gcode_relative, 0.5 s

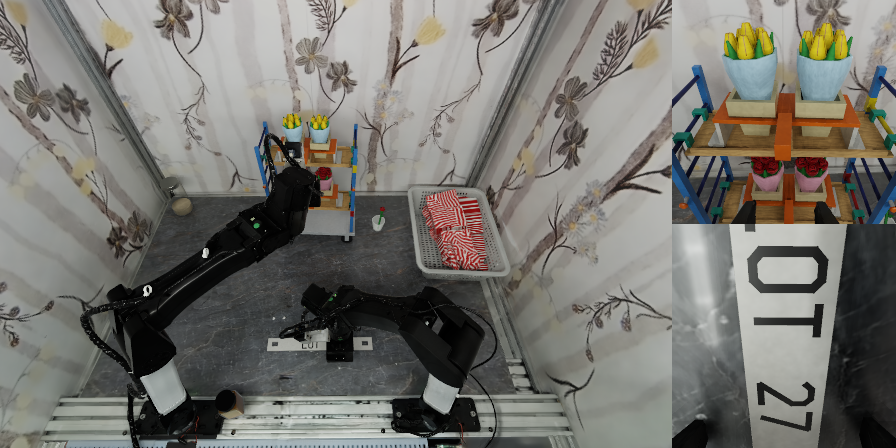R 172 -77 13, 0 0 -100, 100 0 0, 79. L 442 12 390, 98 -4 -20, -4 -100 0, 33. Camera -123 -67 891, 63 0 -77, -1 -100 0

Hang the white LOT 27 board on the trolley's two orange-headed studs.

T1 G91 G1 X-0.3 Y-0.4 Z1.0 A-0.2 B0.5 C0.2 S22.0
T2 G91 G1 X0.0 Y0.0 Z0.0 A0.0 B0.0 C0.0 S33.0
